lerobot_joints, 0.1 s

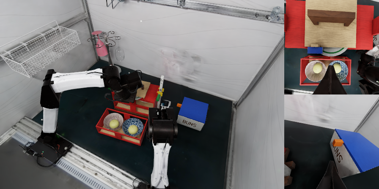R joints 24 120 39 62 40 -6, 445 -214 55, 93 -27 -25, -18 -93 31, 0. L joints -51 114 112 -73 -21 -59, 320 2 196, 43 3 -90, 18 -98 6, 0. Camera -134 -299 817, 61 30 -73, 44 -90 0
{"right_j1.pos": 24.5, "right_j2.pos": 119.7, "right_j3.pos": 38.6, "right_j4.pos": 61.8, "right_j5.pos": 39.8, "right_j6.pos": -6.3, "right_grip.pos": 0, "left_j1.pos": -51.3, "left_j2.pos": 114.4, "left_j3.pos": 112.3, "left_j4.pos": -73.0, "left_j5.pos": -21.0, "left_j6.pos": -59.5, "left_grip.pos": 0}

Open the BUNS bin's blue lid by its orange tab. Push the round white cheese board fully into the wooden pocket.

{"right_j1.pos": 24.5, "right_j2.pos": 121.2, "right_j3.pos": 39.7, "right_j4.pos": 61.7, "right_j5.pos": 41.2, "right_j6.pos": -7.7, "right_grip.pos": 0, "left_j1.pos": -51.1, "left_j2.pos": 116.3, "left_j3.pos": 114.1, "left_j4.pos": -75.3, "left_j5.pos": -20.4, "left_j6.pos": -58.4, "left_grip.pos": 0}
